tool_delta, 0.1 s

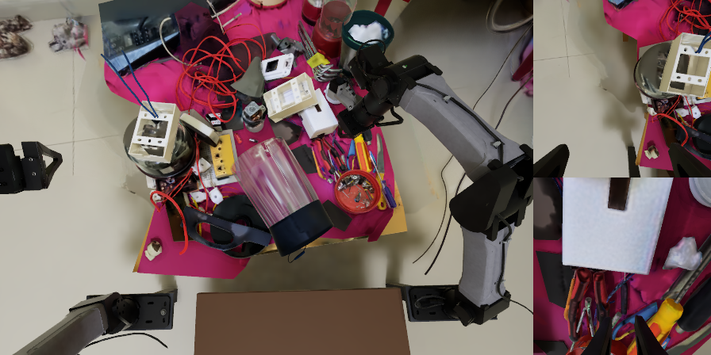R 213 659 326, -18 98 3, 84 14 53, 22. L -384 416 153, -4 87 50, 100 2 5, 92. Camera 730, 1 96 29, 100 -1 0

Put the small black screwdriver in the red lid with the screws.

R500503518502499499501 L500500500
